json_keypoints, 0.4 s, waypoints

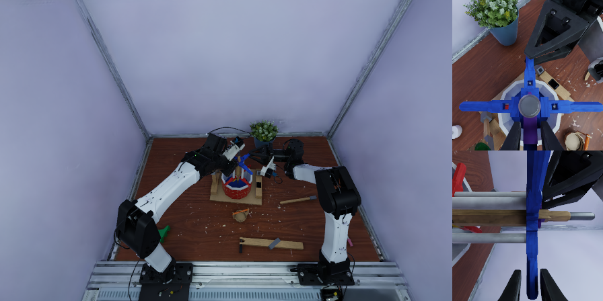R 430 -42 218, 7 100 1, 1 -1 100, 23. L 368 36 238, 47 -53 -71, -76 -65 -2, 24. Camera -104 50 895, 64 3 -77, 1 -100 -3
{"right": {"points": [421.8, -161.4, 217.4, 429.8, -41.5, 196.5, 430.0, -41.8, 239.6]}, "left": {"points": [312.1, 100.1, 322.6, 351.9, 22.2, 237.6, 385.0, 50.7, 238.3]}}

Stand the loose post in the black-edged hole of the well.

{"right": {"points": [418.6, -188.1, 218.5, 426.5, -68.2, 197.2, 426.6, -68.5, 241.1]}, "left": {"points": [297.6, 113.6, 341.2, 337.7, 36.4, 255.9, 370.0, 64.2, 256.5]}}
